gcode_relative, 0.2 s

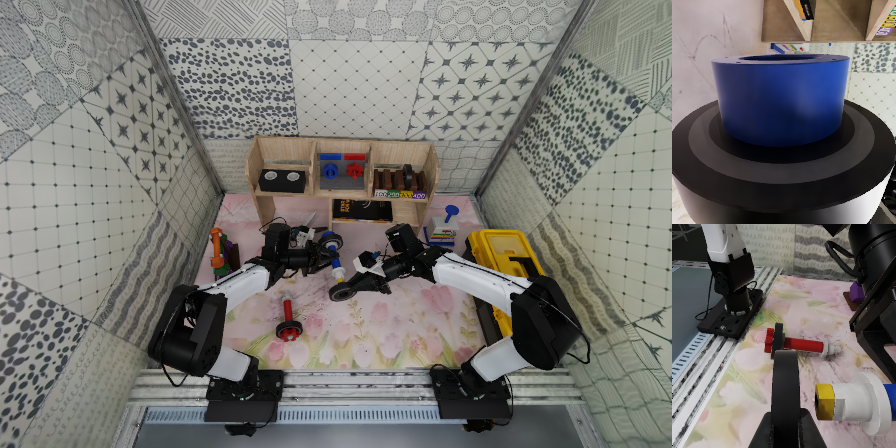R 211 15 192, -24 89 -40, 97 24 -4, 16. L 310 70 176, 24 -92 -32, 7 -31 95, 24. Camera -122 72 881, 62 -1 -78, 0 -100 1

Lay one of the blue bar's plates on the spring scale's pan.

T1 G91 G1 X-2.9 Y-1.0 Z0.0 A-0.2 B-0.1 C0.1 S0.0
T2 G91 G1 X0.0 Y0.0 Z0.0 A0.1 B-0.1 C0.1 S0.0
